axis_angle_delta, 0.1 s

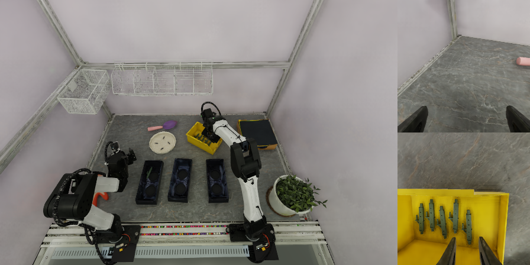R 486 -145 75, 36 -3 -93, -53 -83 -18, 29. L 378 361 96, 87 38 -31, 39 -92 -3, 92. Camera -121 -68 877, 63 0 -78, -1 -100 -1

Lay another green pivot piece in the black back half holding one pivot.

right position: 0.5 0.5 -1.8; rotation: 0.11 0.22 0.97 1.2; gripper: 2.9
left position: 0.0 0.0 0.0
